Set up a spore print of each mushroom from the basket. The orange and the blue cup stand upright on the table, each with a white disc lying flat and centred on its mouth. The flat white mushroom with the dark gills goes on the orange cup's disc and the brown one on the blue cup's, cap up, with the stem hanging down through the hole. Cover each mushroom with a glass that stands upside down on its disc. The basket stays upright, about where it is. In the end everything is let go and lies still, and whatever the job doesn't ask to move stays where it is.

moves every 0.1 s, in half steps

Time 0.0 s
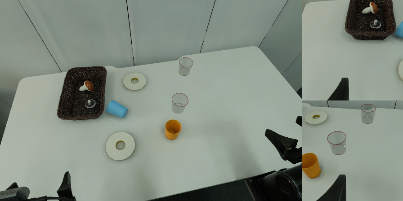C556 R583607301468548581593502536100 L437609268478554581597507523100

L507518516487508501500
L511536533473518500500
L518552545463524502500
L523556551463528500500
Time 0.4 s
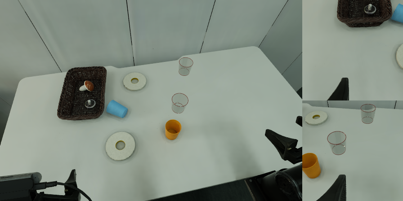C556 R583607301468548581593502536100 L438616272483566574599510513100

L526558549463530502500
L528558546465532500500
L531558542465532500464
L536560541465534500464
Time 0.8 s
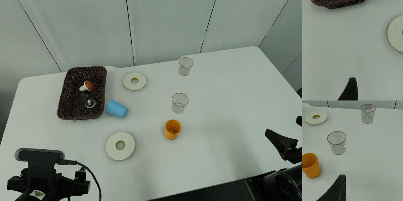C556 R583607301468548581593502536100 L442625278494581559599512494077

L539560542467534501478
L540560540469534501500
L542562541471536501500
L544562541471536501500
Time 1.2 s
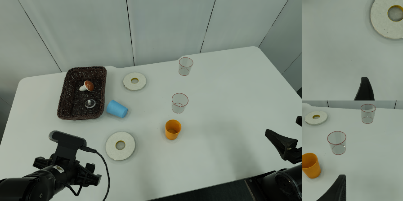C556 R583607301468548581593502536100 L448636284503591541596510472065

L548562542473538500500
L551558547477536501500
L550556551482536500500
L551554553484534500500
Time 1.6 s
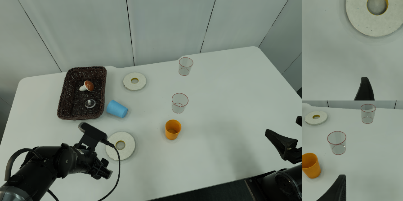C556 R583607301468548581593502536100 L455647289508597524588504452065

L552554551487532501500
L552554551490532500500
L548552548494528501500
L545548545496524501500
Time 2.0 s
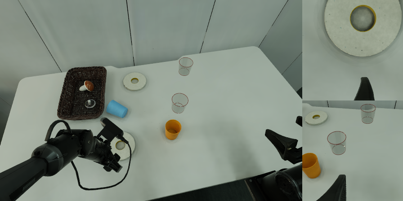C556 R583607301468548581593502536100 L462657296510598514577501437065

L533532534498516500500
L528524529500512500500
L527522527500512498500
L522516521500508498500
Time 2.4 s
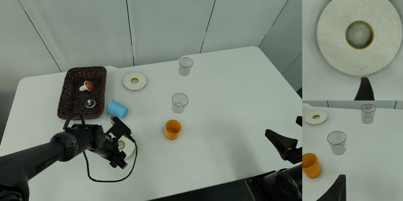C556 R583607301468548581593502536100 L465662300511599511572500431065

L520516519500508498500
L520514519500506498500
L519512517502506499500
L517510516502506499500
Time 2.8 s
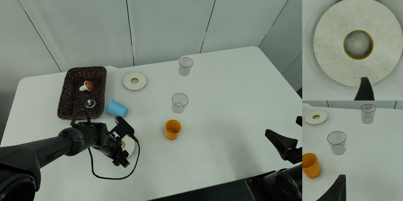C556 R583607301468548581593502536100 L467664301511599510570500428065

L517508516
L517508516500504498500
L517508516
L515508514502504499500
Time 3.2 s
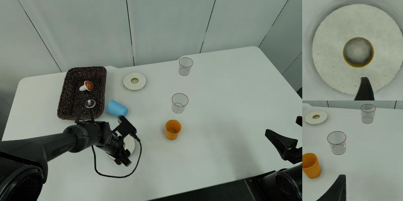C556 R583607301468548581593502536100 L469666303511599510568499427065

L515510514
L512506511
L510502511
L508500508
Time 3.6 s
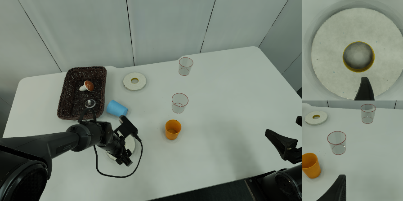C556 R583607301468548581593502536100 L469667303511599510567500426065

L508500508
L508498508
L508498508
L507498506
L503500503
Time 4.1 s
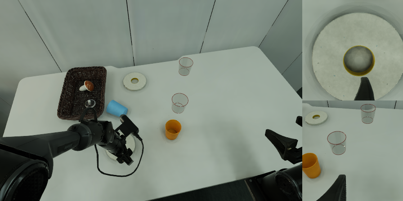C556 R583607301468548581593502536100 L470667304512599511567500426065

hold
hold
hold
L504518501
L505536503498502501500
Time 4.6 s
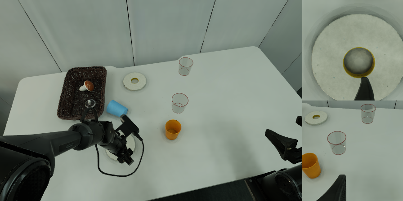C556 R583607301468548581593502536100 L471668305512599511567500426065

L505532503
L503530503
L505530503
L503522503
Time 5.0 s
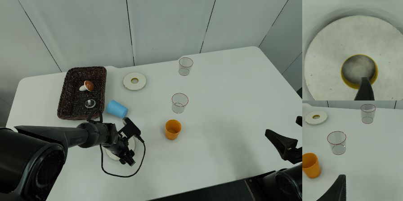C556 R583607301468548581593502536100 L472674305512599510567499425065

L503522503
L502520500
L502518500
L502514500
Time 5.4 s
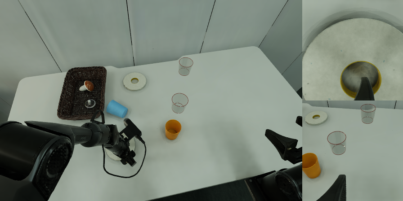C556 R583607301468548581593502536100 L472677306512599510567500426065

L502514500
L502514500
L502514500
L502512500
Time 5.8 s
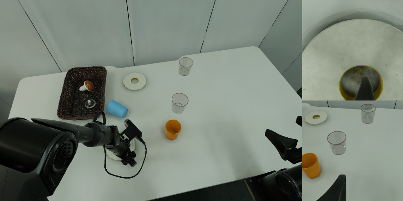C556 R583607301468548581593502536100 L472679306512599510567499426065

L502512500
L502508500
L500504500
hold
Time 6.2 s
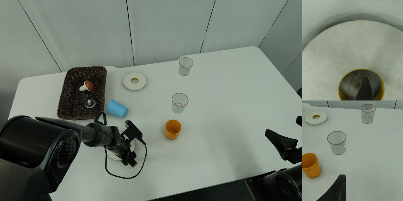C556 R583607301468548581593502536100 L473681306512599510567500425065

hold
hold
L500500500500500500466
L500500500500500500466
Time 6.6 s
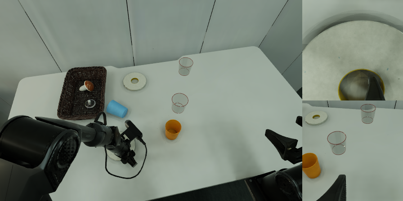C556 R583607301468548581593502536100 L473681306512599510567500425048

L500500500500500500480
L498500500500500500488
L500500500500500500488
L500500500500500500488
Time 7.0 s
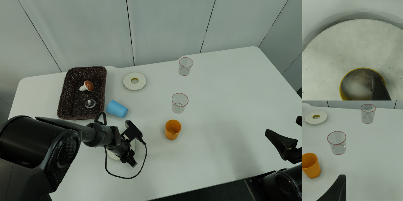C556 R583607301468548581593502536100 L473681306512599510566500425044

L504482501
L508462502500504498490
L521438505500512498490
L532424505500522500490
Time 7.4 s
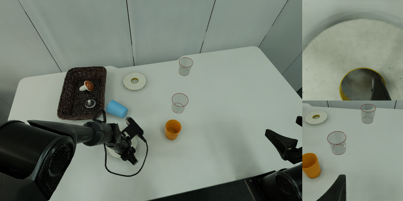C556 R583607301468548581593502536100 L475675307513599511564500423044

L544424506500530502490
L550428506499534504490
L558434507499538504490
L562438508499540504490
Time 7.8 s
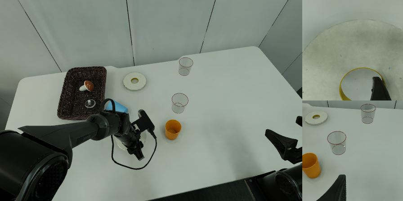C556 R583607301468548581593502536100 L484664310515599508549500413044

L565442511499544504490
L567446512499548504490
L570456510499550504490
L570466508499552504490
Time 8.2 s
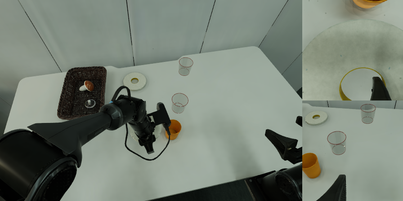C556 R583607301468548581593502536100 L497656313517598506526501403044

L570474508499552506490
L564480507499548506490
L542488504497534505490
L533494501497528503490
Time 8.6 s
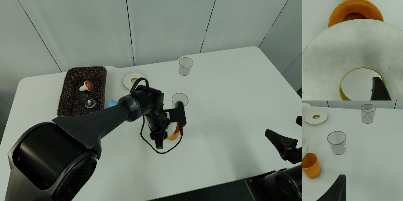C556 R583607301468548581593502536100 L507653315517599502503501400044

L528496502499526504490
L520496501499520504490
L521498499499518504490
L519498498499518504490
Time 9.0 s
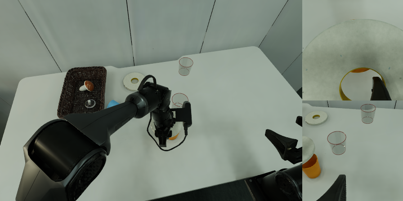C556 R583607301468548581593502536100 L512653316517599500493501400044

L515500499499516504490
L513500499499514504490
L510500500499512504490
L510500500499512504490
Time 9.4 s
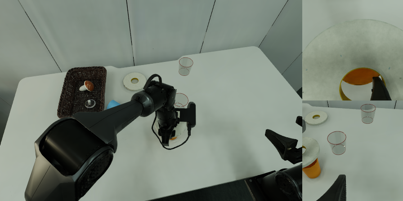C556 R583607301468548581593502536100 L515653317517599499486501401044

L508500500499512504490
L509500498499512504490
L509500498500512502490
L503500497500508502490
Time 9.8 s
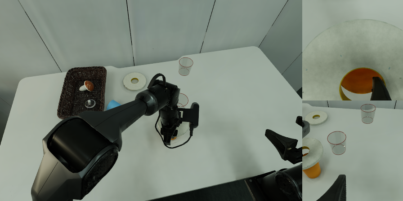C556 R583607301468548581593502536100 L517654318517599498481501402044

L499498498499506504490
L497498497
L497498495
L495498495
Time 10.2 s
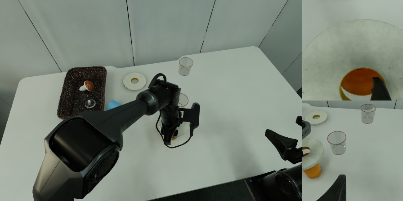C556 R583607301468548581593502536100 L518654318516599497480501402044

L495498497
L497498497
hold
hold
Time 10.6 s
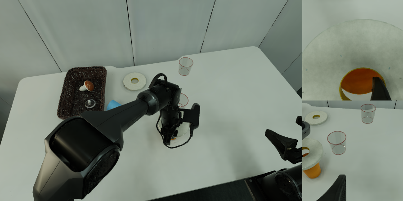C556 R583607301468548581593502536100 L517653317515599497479500402044

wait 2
L501510502501498496490
L503518505
L503520505499498494490
L501524502
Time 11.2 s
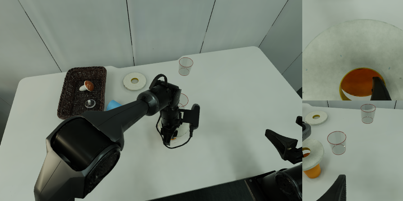C556 R583607301468548581593502536100 L517655318516599497478501402044

L500524500
L498518500
L500518498
L500518498
